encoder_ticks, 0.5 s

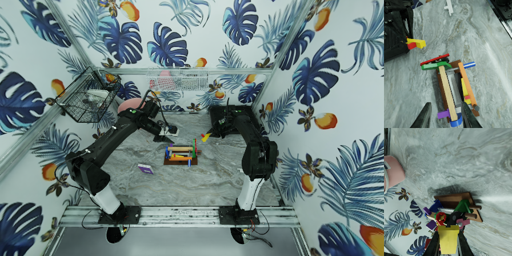R joints 3 114 99 -63 -40 38, 418 -175 162, 12 66 -74, -46 -62 -63, 23. L joints -18 104 104 -68 39 78, 323 39 246, -2 -68 -73, -95 24 -20, 38. Camera -56 -61 808, 63 0 -78, 0 -100 0
2083,3343,3178,1334,1597,2476,23,1838,3233,3232,1272,2496,2930,38

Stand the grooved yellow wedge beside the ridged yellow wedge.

2191,3222,3023,1558,1531,2492,0,1838,3233,3232,1272,2496,2930,38
